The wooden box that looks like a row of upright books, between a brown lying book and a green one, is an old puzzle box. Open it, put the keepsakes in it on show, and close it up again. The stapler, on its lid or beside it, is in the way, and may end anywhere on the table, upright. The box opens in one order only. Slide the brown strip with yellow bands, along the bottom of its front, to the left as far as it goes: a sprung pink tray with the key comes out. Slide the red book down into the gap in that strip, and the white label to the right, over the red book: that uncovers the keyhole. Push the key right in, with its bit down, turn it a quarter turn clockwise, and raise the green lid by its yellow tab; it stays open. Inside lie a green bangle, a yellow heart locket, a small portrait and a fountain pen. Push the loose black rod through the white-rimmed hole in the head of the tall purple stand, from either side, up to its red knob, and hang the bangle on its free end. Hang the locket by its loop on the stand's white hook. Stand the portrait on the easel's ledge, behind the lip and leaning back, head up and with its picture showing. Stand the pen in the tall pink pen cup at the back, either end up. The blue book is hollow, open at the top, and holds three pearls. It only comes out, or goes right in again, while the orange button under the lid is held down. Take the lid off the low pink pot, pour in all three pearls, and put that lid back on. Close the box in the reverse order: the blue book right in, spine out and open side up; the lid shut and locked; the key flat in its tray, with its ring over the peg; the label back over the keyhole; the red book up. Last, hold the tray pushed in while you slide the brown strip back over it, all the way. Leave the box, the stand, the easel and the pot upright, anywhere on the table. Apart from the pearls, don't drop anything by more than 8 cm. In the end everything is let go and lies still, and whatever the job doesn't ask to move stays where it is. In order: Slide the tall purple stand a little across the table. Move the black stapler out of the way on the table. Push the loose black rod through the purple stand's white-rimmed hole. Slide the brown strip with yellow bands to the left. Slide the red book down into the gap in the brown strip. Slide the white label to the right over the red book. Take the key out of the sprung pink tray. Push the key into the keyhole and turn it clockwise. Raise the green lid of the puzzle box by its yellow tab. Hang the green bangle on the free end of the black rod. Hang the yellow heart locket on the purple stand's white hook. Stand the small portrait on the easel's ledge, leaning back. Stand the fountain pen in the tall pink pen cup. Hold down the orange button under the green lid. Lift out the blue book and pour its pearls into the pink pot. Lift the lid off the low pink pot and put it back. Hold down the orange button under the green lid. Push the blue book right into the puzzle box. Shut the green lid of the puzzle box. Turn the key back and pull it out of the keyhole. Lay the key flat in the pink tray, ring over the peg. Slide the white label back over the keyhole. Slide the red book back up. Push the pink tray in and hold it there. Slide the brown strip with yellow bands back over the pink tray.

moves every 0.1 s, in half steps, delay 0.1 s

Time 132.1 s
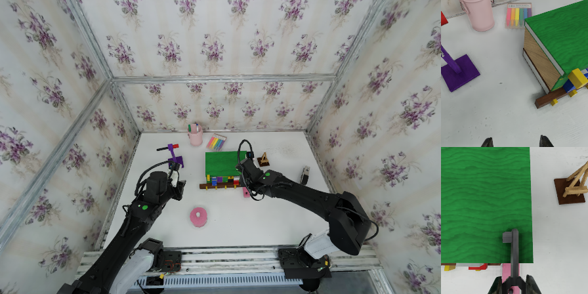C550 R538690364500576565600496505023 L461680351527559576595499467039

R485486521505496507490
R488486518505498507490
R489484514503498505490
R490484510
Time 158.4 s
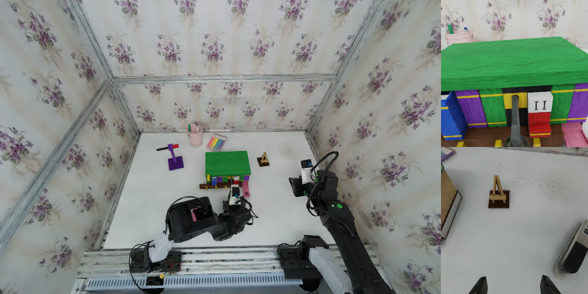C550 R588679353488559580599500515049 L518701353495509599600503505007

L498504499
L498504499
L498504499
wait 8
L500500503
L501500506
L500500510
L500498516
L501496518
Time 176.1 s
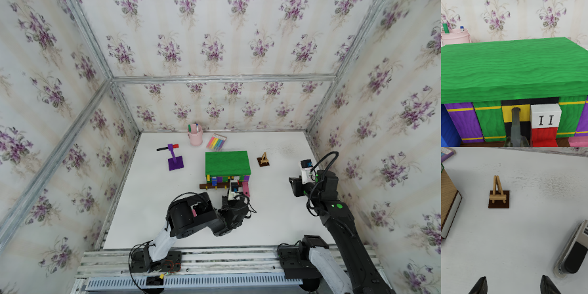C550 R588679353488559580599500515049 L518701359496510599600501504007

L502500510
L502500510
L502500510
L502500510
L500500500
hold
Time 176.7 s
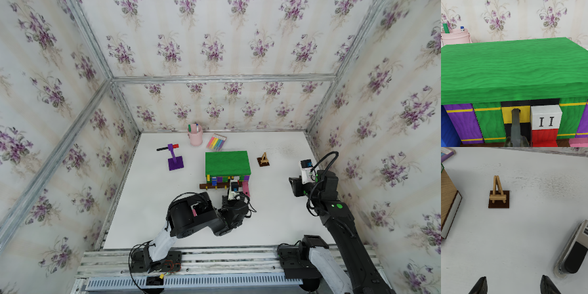C550 R588679353488559580599500515049 L518701359496510599600502504007

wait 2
L500500500499500517494
L500500500498502532494
L499500502496502546494
L500500500497502554494
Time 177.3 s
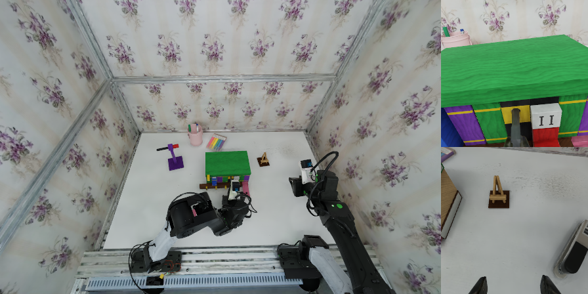C550 R588679353488559580599500515049 L518701359496510599599512503007

L499500502498502557494
L500500500498502560494
L500500500498500560494
L500500500498500560494
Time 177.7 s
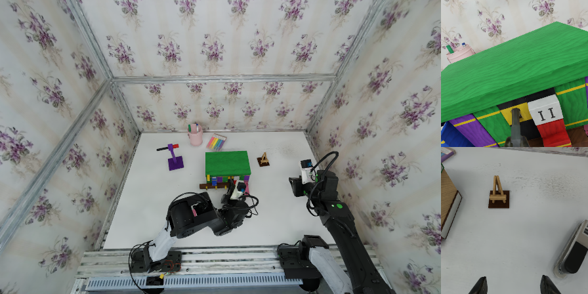C550 R588679353488559580599500515049 L517701359494510599591542501007

L500500500496500559494
L500500500496502559494
L500500500496502559494
L500500500498502560494
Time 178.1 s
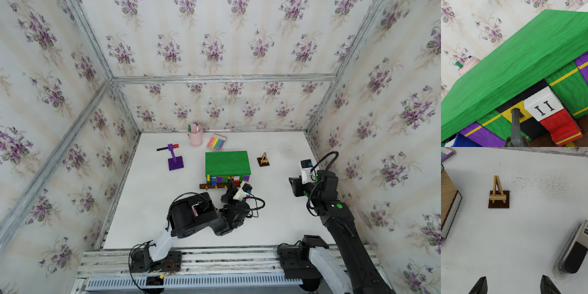C550 R588679353488559580599500515049 L517701359493509599575566499007

L502500501498502560494
L502500501499502558494
L502500501498502557494
L502500501498502557494
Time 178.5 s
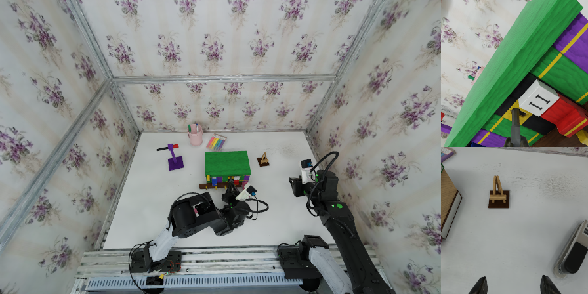C550 R588679353488559580599500515049 L517701359491508599556583498007

L502500501498502557494
L502500501498502557494
L502500501498502557494
L502500501498502557494
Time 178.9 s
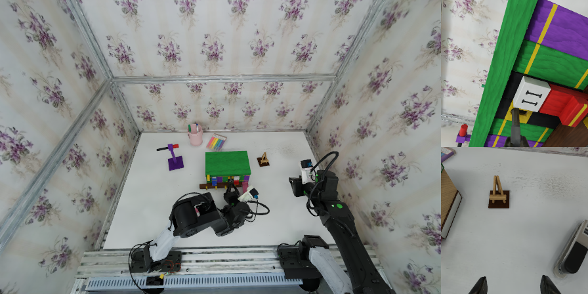C550 R588679353488559580599500515049 L517701359490507599530595496007

L502500501498502557494
L502500501498502557494
L502500501498502557494
L502500501498502557494
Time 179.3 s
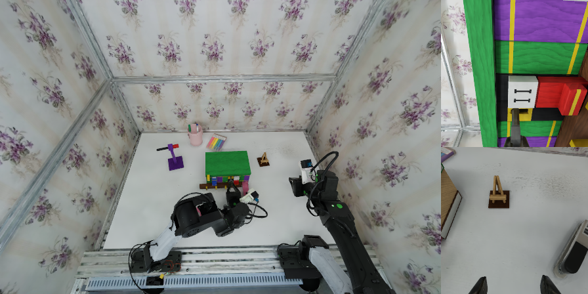C550 R588679353488559580599500515049 L517701359490505599502600495007

L502500501497502542494
L502500501498502524494
L502500501500502513494
L502500501500502510494
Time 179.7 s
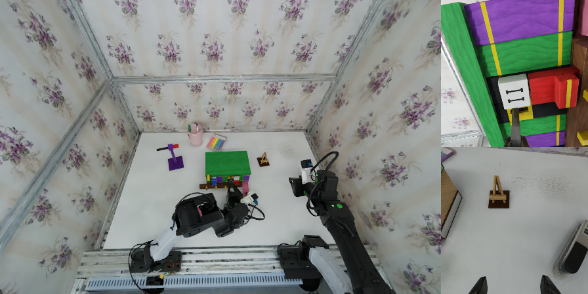C550 R588679353488559580599500515049 L517701359489504599489599495007

L502500501500502510494
L502500501498500509494
L502500501498500509494
L502500501498502509540
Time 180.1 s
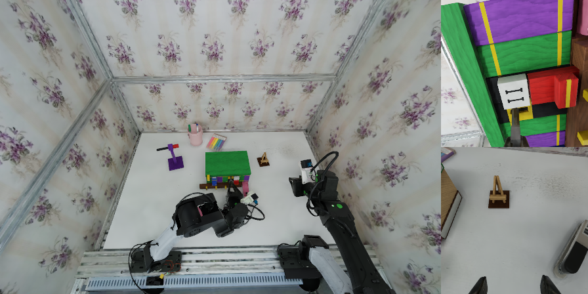C550 R588679353488559580599500515049 L517701360489504599487599494013

L502500501498502509540
L502498501501502506531
L503496500502502501505
L504496498
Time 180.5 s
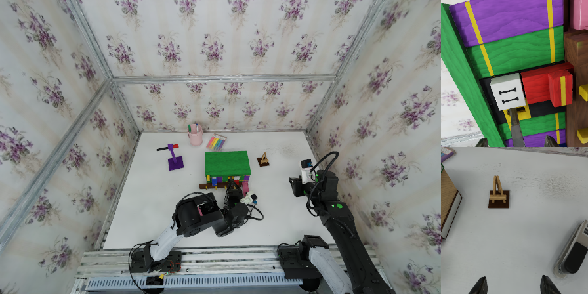C550 R588679353488559580599500515049 L517701360489505599482598493049

L504496498
L504496498502502494500
L504496498502502494500
L504496498502502494500
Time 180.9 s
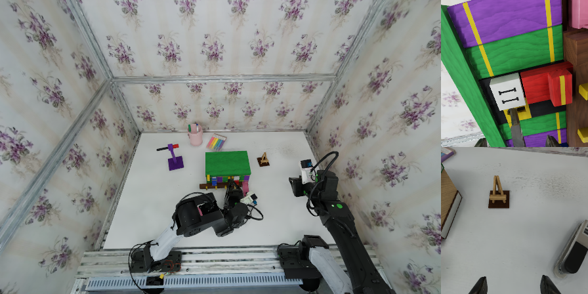C550 R588679353488559580599500515049 L517701360489505599482598493049

L504496498502502494500
L504496498502502494500
L504498498
L504498498
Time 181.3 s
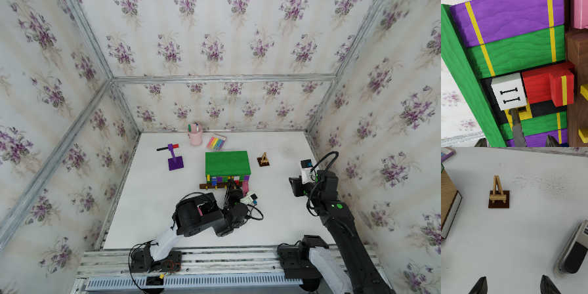C550 R588679353488559580599500515049 L517701360489504599482598494049

L504498498
L504498498
L504496498
L504498498
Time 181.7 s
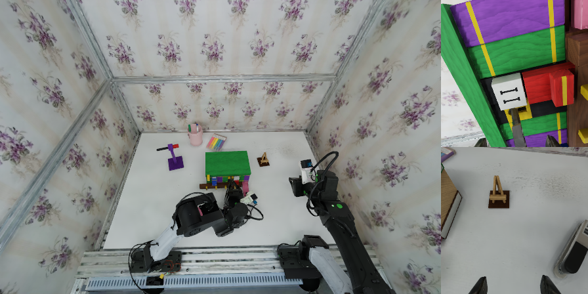C550 R588679353488559580599500515049 L517701360489504599483598494049

L504498498
L504498498
L504498498
L504498498
L504498498
hold
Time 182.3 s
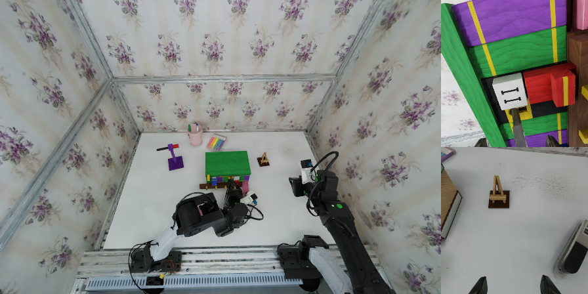C550 R588679353488559580599500515049 L517701360489504599484598494049

hold
L503500490
L503500484
L502502466
L501504444500500497500
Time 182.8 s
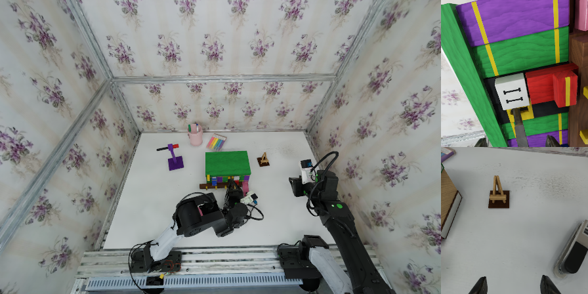C550 R588679353488559580599500515049 L518701358490504599484599495049

L481504438499496482500
L458500443499494466500
L440490459501490452500
L438480468502488443500
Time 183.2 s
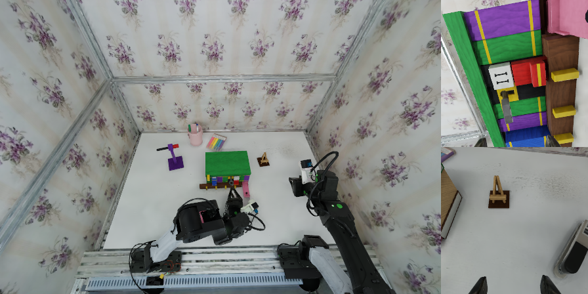C550 R588679353488559580599500515049 L514703349492506599497600494049

L442480476502488440500
L442488479501488442500
L450492483502490443500
L452492487502490443500
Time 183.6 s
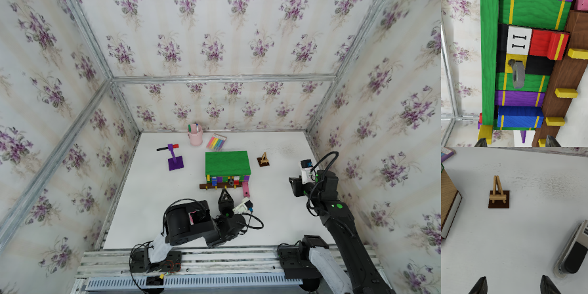C550 R588679353488559580599500515049 L508702347490509599523597494049

L458494492502492443500
L460492496502492443500
L466492498502492443500
L469494500500494443500
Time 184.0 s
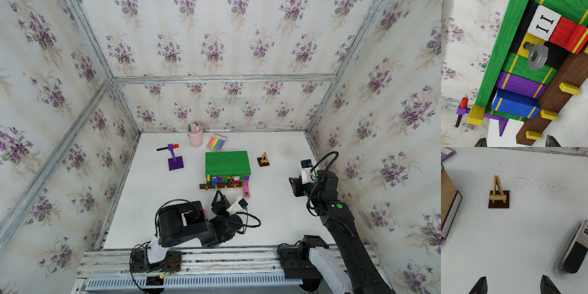C550 R588679353488559580599500515049 L504702346490510599549587496049

L466494504500494443500
L464496507500494443500
L465498505500494446500
L465498505500494446500
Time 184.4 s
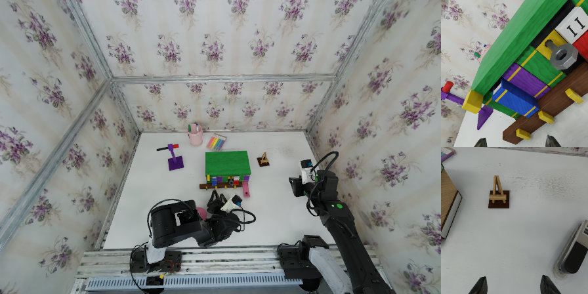C550 R588679353488559580599500515049 L500702347490513599574568498049

L469496506500494443500
L473494511500494443500
L477496515500494443500
L481498518500494446500
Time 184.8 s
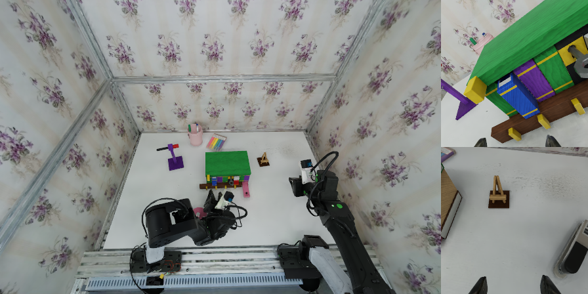C550 R588679353488559580599500515049 L497701349491515598588547500049

L487498523501496444500
L491494527501496442500
L492494532501496442500
L491496534500496443500
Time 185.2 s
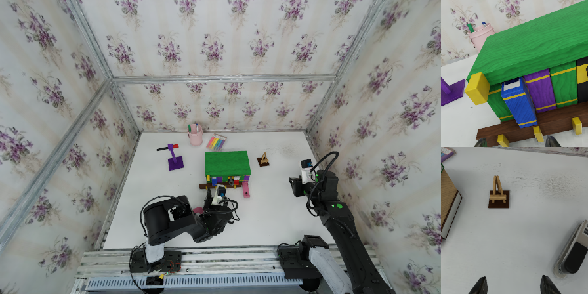C550 R588679353488559580599500515049 L496702353493518598597522503049

L494494523500498459500
L489494517501500473500
L484494513501500483500
L477496512500500490500
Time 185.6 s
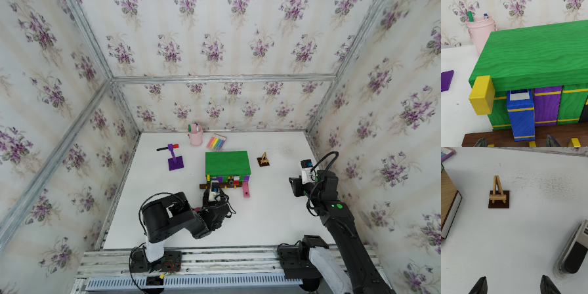C550 R588679353488559580599500515049 L495702357495518598600504504049

L474500510
L475500506500500497500
L481498505
L479500504
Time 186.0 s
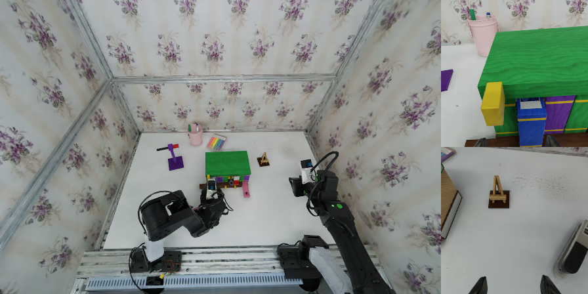C550 R588679353488559580599500515049 L493702359495519598600501505049

L476500504
L477502502
L482502501
L488500498
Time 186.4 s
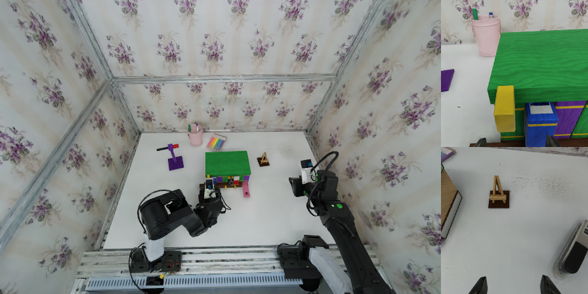C550 R588679353488559580599500515049 L491702360496518598600499505049

L488500496
L487502497
L487502497498500506500
L487502497
L487502497
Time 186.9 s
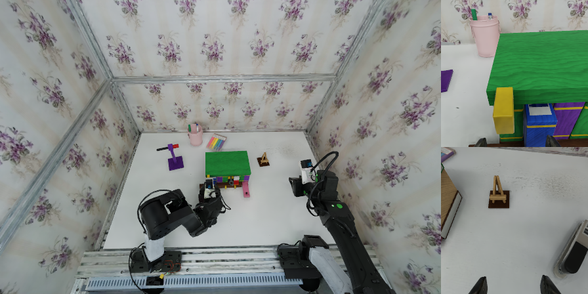C550 R588679353488559580599500515049 L492702360496518598600499504049

L485502496498498506500
L485502496498498506500
L485502496498498506500
L485502496498498506500
L485502496498498506500
L485502496498498506500
L487500497
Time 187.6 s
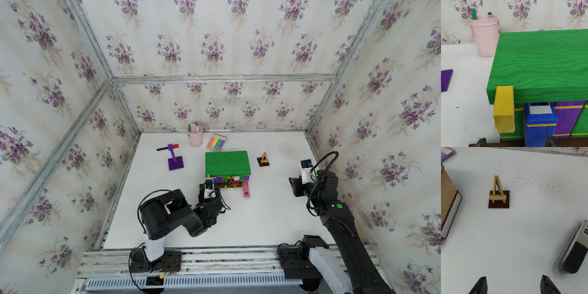C550 R588679353488559580599500515049 L491702359496519598600500504049

L490496500
L494494501
L496496499
L497498500
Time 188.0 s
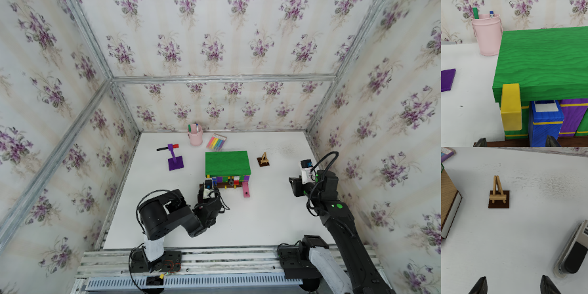C550 R588679353488559580599500515049 L490702359495519598600501504049

L497496500
L497496500
L497496500
L497496500
L497496500
L497496500
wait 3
L498500499500500500460
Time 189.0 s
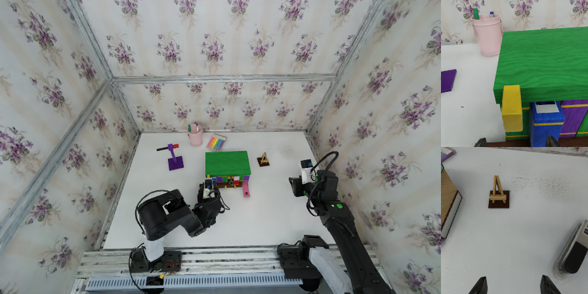C550 R588679353488559580599500515049 L490702359495519598600501504049

L498500499500500500460
L498500499500500500479
hold
hold
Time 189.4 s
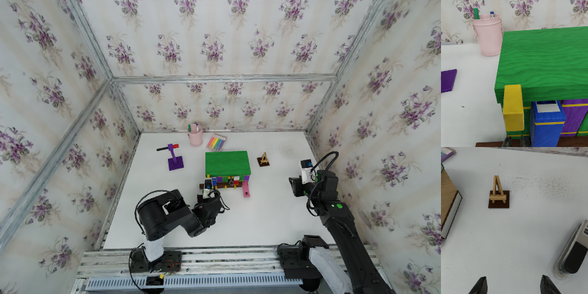C550 R588679353488559580599500515049 L490702359495519598600502505009

hold
L499500504
L498498509
L499494517
L503488525
L507472523503502500500
L512456517
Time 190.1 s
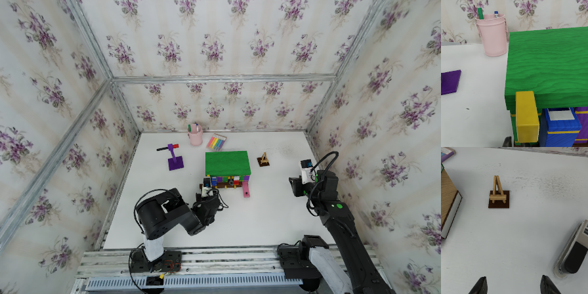C550 R588679353488559580599500515049 L487701362493520598600503507009

L516442513504504498500
L517426514507504495500
L515408523510502490500
L516394531513500487500
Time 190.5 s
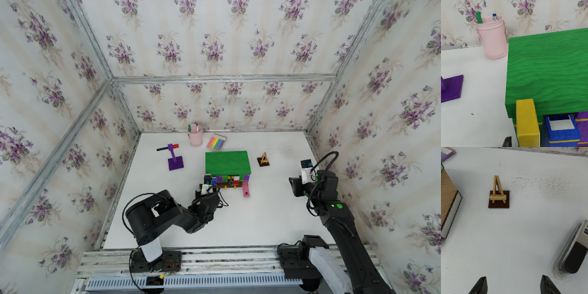C550 R588679353488559580599500515049 L487695362494522597600509504009

L516388544516500487500
L514384555516500487500
L513390567513500487500
L512396571512500489500
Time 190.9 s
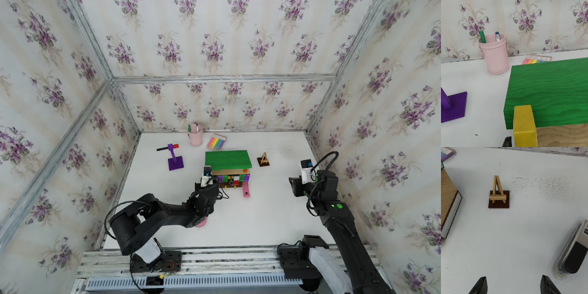C550 R588679353488559580599500515049 L487683369493519598600507506009

L511406578509502489500
L510414580508504491500
L509418584510504490500
L511422588510504490500
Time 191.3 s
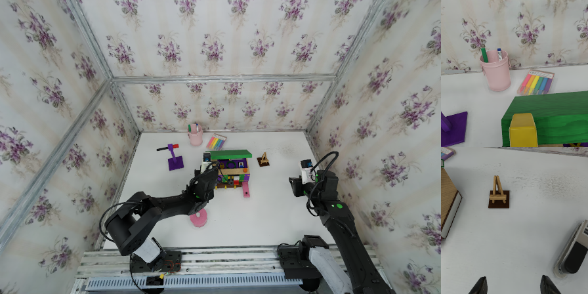C550 R588679353488559580599500515049 L487673380493519598600505506009

L510436593509504492500
L510448596508504493500
L510462596507504495500
L511474588507504495500
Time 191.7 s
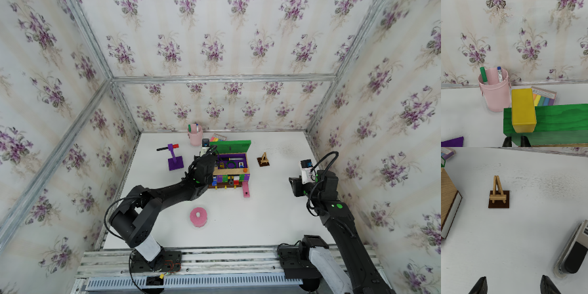C550 R588679353488559580599500515049 L486667394493518598600504507009

L512482571505504494500
L513488560504506495500
L511492553504504495500
L511494550505504497500
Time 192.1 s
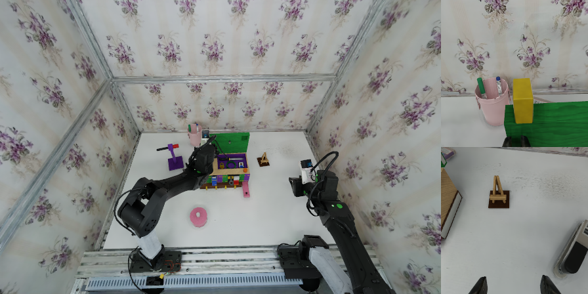C550 R588679353488559580599500515049 L486667402493518598600503507009

L513494544505504497500
L513496538505504497500
L512496533505504497500
L512496533505504497500
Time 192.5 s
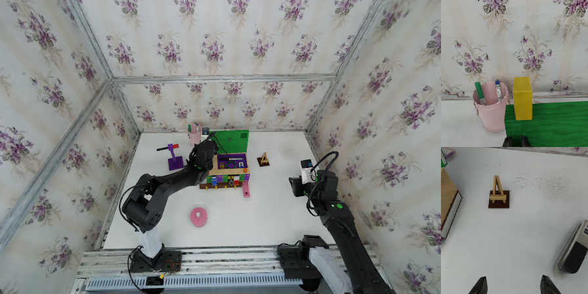C550 R588679353488559580599500515049 L486667405492518598600504507009

L512496533505504497500
L512496536504504495500
L513496531504504495500
L513494526504504495500
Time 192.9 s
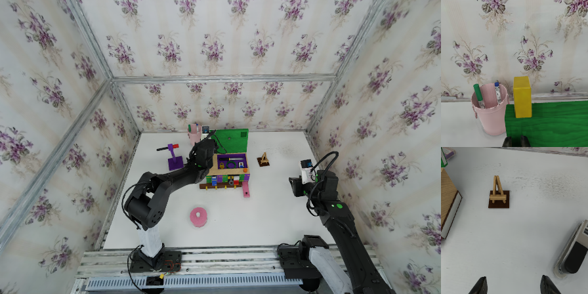C550 R588679353488559580599500515049 L485668408492518598600504507009

L512494520507504495500
L513494518507504495500
L512494517507504495500
L512494517505504497500
L512494517505504497500
L512494517507504495500
L512494517507504495500
L512494517507504495500
L512494517507504495500
L512494517507504495500
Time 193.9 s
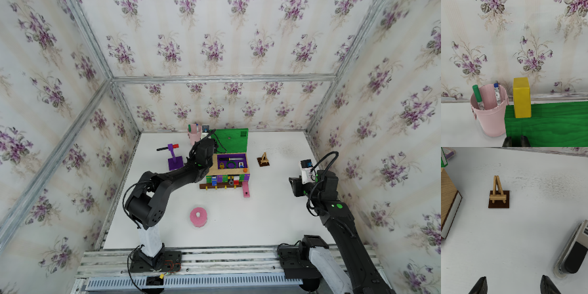C550 R588679353488559580599500515049 L485668409493518598600503507009

L511494514505504497500
L512492510504504495500
L510492503
L509494502
